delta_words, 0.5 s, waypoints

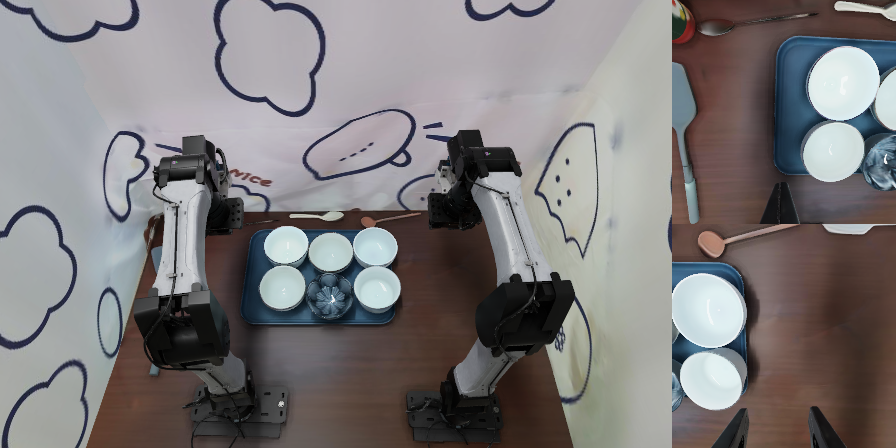R 249 698 488, -6 98 19, 100 6 2, 40. L -214 700 468, 7 97 22, 100 -8 4, 0. Camera 925, 2 82 57, 100 -2 0

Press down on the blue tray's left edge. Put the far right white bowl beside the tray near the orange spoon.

R left 71 down 97 away 55 tipnear 12 cw 1 tipleft 2 close 1 L right 8 down 109 away 33 tipnear 13 ccw 4 tipright 4
